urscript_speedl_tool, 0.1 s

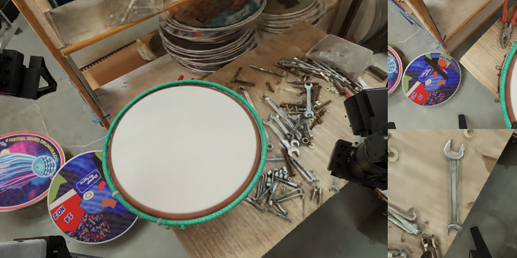R 284 568 242, 13 96 25, 89 0 -45, 31. L -328 342 335, 7 88 47, 98 2 -18, 92. Camera 655, -7 84 54, 100 8 0

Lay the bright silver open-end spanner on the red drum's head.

speedl(in_tool([0.058, 0.004, 0.133, 0.00, 0.00, 0.00]), a=5) # right
rq_move(171) # right
speedl(in_tool([0.000, 0.000, 0.000, 0.00, 0.00, 0.00]), a=5) # left
rq_move(0) # left
